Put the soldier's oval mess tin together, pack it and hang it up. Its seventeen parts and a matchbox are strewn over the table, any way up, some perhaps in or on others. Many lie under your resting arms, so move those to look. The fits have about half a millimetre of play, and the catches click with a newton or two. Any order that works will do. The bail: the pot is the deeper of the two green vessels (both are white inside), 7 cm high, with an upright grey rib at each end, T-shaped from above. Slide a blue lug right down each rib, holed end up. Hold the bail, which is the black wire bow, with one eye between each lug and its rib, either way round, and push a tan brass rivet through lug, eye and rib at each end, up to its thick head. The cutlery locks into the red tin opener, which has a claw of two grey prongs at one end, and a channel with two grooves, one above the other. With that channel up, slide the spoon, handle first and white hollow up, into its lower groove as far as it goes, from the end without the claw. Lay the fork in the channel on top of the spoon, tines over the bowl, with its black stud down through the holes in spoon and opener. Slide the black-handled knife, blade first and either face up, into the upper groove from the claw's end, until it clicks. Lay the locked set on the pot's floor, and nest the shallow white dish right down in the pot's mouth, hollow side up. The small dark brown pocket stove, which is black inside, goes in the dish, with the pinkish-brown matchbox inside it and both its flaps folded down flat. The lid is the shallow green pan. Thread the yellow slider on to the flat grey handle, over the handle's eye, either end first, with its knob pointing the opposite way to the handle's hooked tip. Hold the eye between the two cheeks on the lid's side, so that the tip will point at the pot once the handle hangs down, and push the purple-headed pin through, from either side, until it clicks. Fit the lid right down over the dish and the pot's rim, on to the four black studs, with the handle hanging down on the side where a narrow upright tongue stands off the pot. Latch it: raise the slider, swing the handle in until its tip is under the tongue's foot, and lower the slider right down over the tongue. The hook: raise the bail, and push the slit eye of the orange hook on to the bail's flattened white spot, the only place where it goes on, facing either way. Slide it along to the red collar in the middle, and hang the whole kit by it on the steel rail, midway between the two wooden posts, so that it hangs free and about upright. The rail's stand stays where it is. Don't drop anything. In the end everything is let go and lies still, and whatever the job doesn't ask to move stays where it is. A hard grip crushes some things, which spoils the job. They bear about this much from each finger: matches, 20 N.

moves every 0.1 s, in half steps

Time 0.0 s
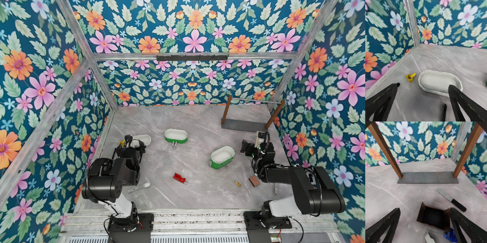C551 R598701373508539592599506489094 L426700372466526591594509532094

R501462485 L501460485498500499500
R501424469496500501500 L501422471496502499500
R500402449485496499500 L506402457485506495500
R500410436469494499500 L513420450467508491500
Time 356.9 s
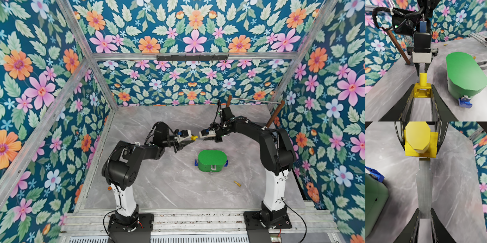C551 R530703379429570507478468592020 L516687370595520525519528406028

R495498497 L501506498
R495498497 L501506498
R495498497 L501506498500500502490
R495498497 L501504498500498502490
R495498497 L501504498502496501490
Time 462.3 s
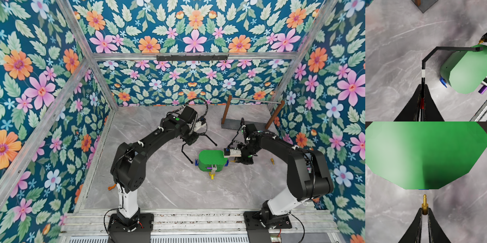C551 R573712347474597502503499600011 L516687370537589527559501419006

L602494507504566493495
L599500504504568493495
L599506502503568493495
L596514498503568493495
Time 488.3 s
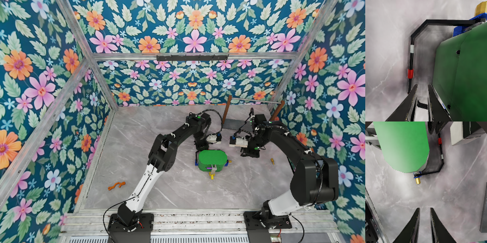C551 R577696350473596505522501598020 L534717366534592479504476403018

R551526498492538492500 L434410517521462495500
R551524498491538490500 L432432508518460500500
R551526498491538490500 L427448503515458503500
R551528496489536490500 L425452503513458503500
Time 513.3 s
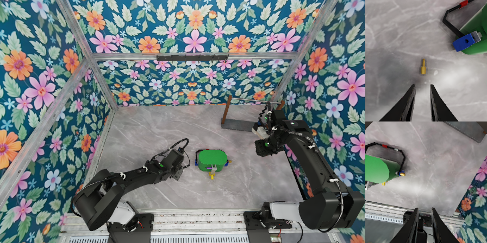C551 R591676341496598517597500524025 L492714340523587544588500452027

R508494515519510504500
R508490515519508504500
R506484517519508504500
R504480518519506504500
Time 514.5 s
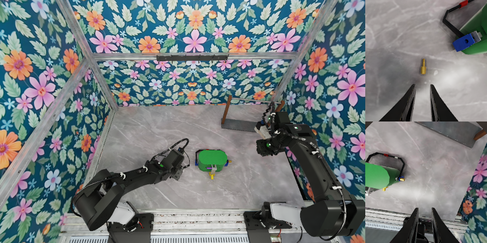C551 R592675343495596526598500520025 L492714340523587544588500452027

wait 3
L502514510
L504524518
L505528519
L506532519
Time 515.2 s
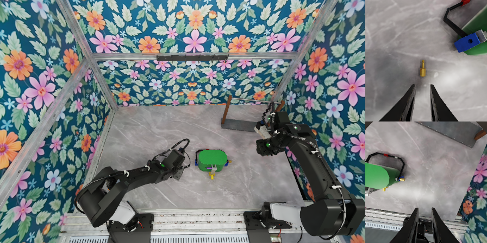C551 R592676343495596526598500520025 L493716340523587543588501452027

L506526519
L507524521
L506520517
L506520517
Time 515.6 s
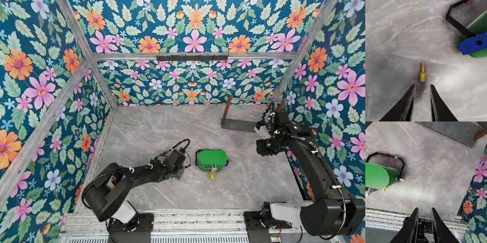C551 R592676343495596526598500520025 L494719342523587543588501452027

L504520516
L504522516
L503520514
L503516512
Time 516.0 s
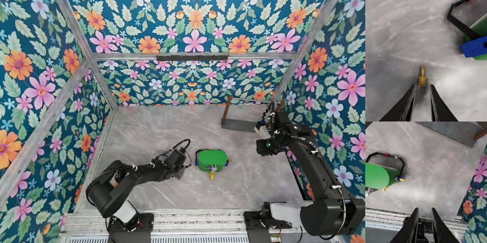C551 R592676343495596526598500520025 L494721343523587544588501452027

L502512510
L500510508
L499510506
L497510507
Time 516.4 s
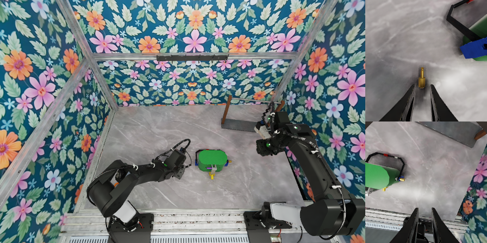C551 R592676343495596526598500520025 L495721344524587544588501452027

L497510507
L499508504
L500504502
hold
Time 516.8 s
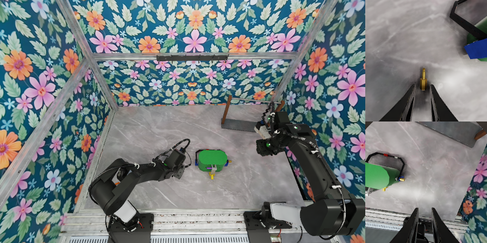C551 R592676343495597526598500520025 L494722344523587543588501452027

hold
L500500502500500500473
L500500500500500500473
L500500500500500502489
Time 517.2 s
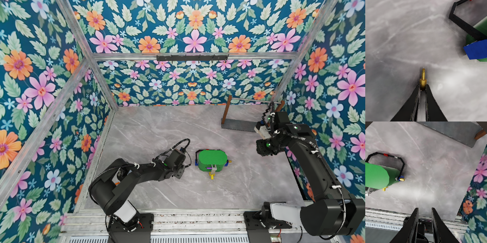C551 R592676343495597526598500520025 L494722344524587544587501451011

L500500500500500502490
L500500500500500500490
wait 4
R483518514494492501500 L500482500
R465538527488482503500 L500462500500502500490
R452552540482474504500 L500446500500504500490
R440554549485470506500 L503440503502516500490
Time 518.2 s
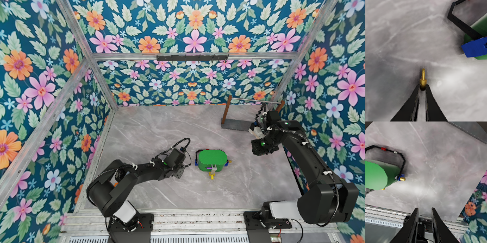C551 R589682345494598517597502524025 L494721344523588542587501451011

R439548553489468507500 L506442507503524497490
R438540560494468508500 L503456505501530498490
R438538562494468508500 L504464501500536498490
R436540560492466508500 L509464502501538498490
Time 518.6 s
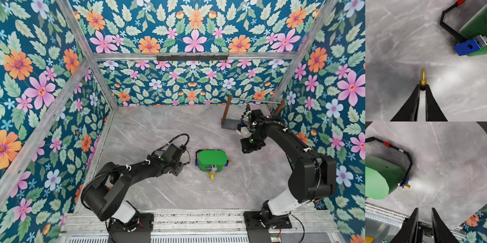C551 R580693352490599502592509538025 L493716345528588538580501440011

R437542556490466509500 L512460506503540497490
R436544552490466511500 L514458505505540495490
R436544550488466511500 L514458505505540495490
R435544548488466509500 L513460503503540495490
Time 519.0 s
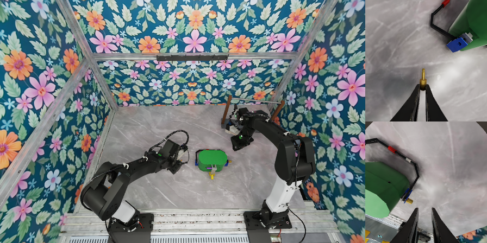C551 R572702361487599493586515550025 L494713346534588533568500427011

R435544546486466509500 L513460503503542495490
R439542537483468508500 L513462501503540495490
R447536527483470508500 L510470500501536496490
R457528516483474508500 L509478496501530498490
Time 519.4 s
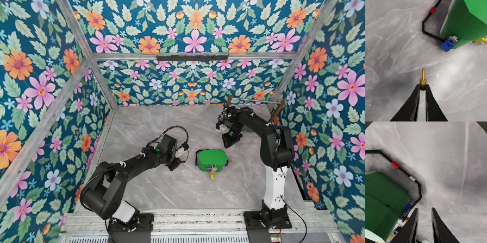C551 R564711370486598484578521559025 L494709347540587528555501417011

R469514501487482505500 L509476496500536498490
R480500492491488504500 L508474498500544498490
R487494487495492503500 L509468502499552496490
R487492489497492503500 L508468498499556496490
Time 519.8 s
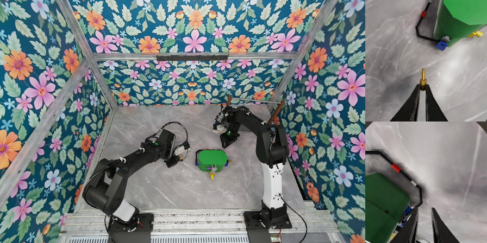C551 R562712370486597481575523562025 L495706349545587521539502408011

R488494491497494503500 L508476490497544497490
R488492491497494503500 L509478486495542497490
R490494492497494503500 L507478484495540497490
R493496497 L506478488495538497490
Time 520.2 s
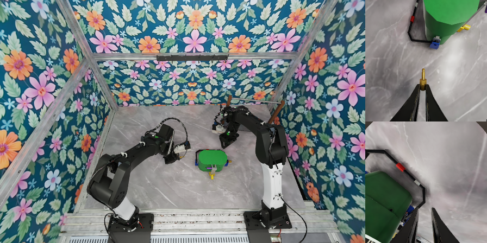C551 R561712369485597479573525563025 L495704350547587512520502402011

L506476488497538497490
L505476486495540495490
R501504498 L505476486495538495490
R501504498 L505480486495528495490
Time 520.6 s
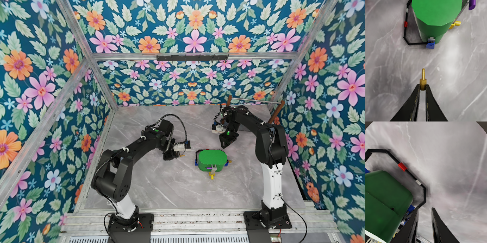C551 R561711369485597479573526564025 L495701351549587504504503400011

L504486483495518495490
L504488481493510496490
L505490486493506496490
L506488488495504495490
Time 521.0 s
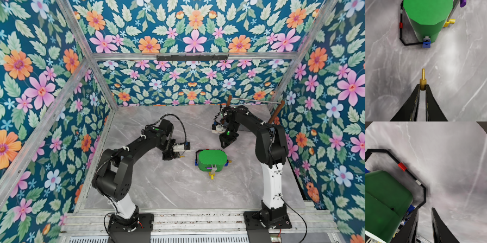C551 R561711369485597479573526564025 L495701350548587501498502400011

L506488492495502495490
L504490493495500495490
L503492495
L501496498
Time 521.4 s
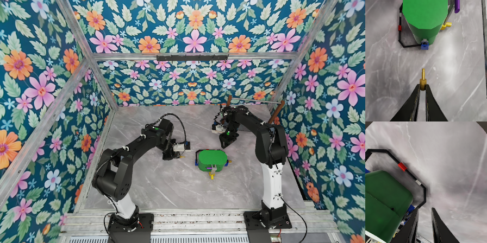C551 R561711369485597479573526564025 L496700349550587499498500400011

hold
hold
hold
hold
R497518497
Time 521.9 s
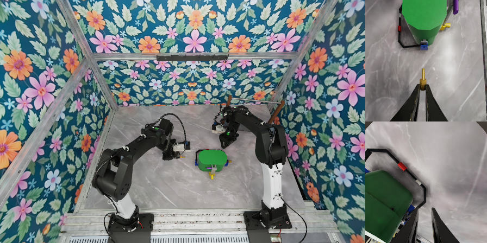C551 R561711369485596479573526564025 L496700349551586498497499400011

R494528493502500500500
R492530494
R490526500506500501500
R490518509509500502500
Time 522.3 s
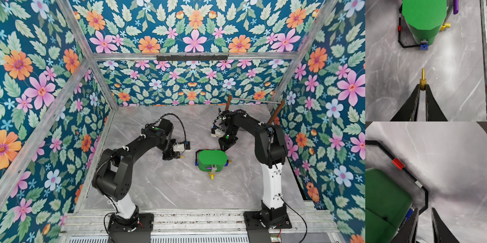C551 R560717366486596476572527564025 L496700349551586498497499400011

R492516510509502502500
R494510510509502502500
R494508510507502503500
R492508510507502503500
